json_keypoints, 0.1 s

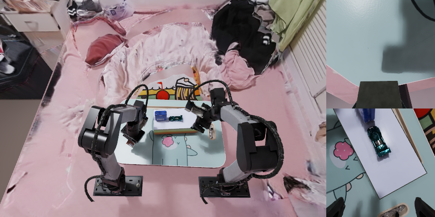R 304 -128 149, 23 45 -86, 91 -42 3, 92. L 221 192 78, -14 15 -98, -50 -86 -6, 34. Camera -112 13 995, 49 2 -87, 1 -100 -2
{"right": {"points": [276.3, -181.6, 252.3, 253.2, -104.1, 147.3, 355.0, -151.3, 150.2]}, "left": {"points": [237.5, 173.3, 195.6, 207.6, 168.7, 76.4, 234.7, 214.8, 79.9]}}

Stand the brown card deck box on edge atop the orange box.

{"right": {"points": [245.2, -214.4, 264.7, 249.3, -125.6, 166.2, 338.2, -195.3, 172.1]}, "left": {"points": [201.8, 165.7, 231.3, 202.7, 154.0, 109.4, 221.7, 198.5, 115.0]}}
